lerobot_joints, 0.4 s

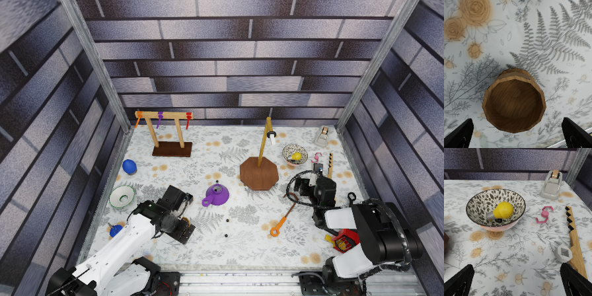R joints 3 89 19 47 9 1, 380 -309 76, 91 -10 -40, -9 -99 4, 94. L joints -26 58 37 -55 2 4, 168 219 70, 19 -12 -97, -51 -86 0, 94. Camera -120 59 893, 63 0 -78, 0 -100 0
{"right_j1.pos": 3.5, "right_j2.pos": 89.3, "right_j3.pos": 19.3, "right_j4.pos": 46.6, "right_j5.pos": 9.2, "right_j6.pos": 1.3, "right_grip.pos": 100, "left_j1.pos": -26.1, "left_j2.pos": 58.4, "left_j3.pos": 36.8, "left_j4.pos": -54.8, "left_j5.pos": 1.5, "left_j6.pos": 4.3, "left_grip.pos": 100}

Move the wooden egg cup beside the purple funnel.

{"right_j1.pos": 3.5, "right_j2.pos": 89.3, "right_j3.pos": 19.3, "right_j4.pos": 46.6, "right_j5.pos": 9.2, "right_j6.pos": 1.3, "right_grip.pos": 100, "left_j1.pos": -25.8, "left_j2.pos": 61.4, "left_j3.pos": 32.6, "left_j4.pos": -45.7, "left_j5.pos": 1.7, "left_j6.pos": 4.2, "left_grip.pos": 100}
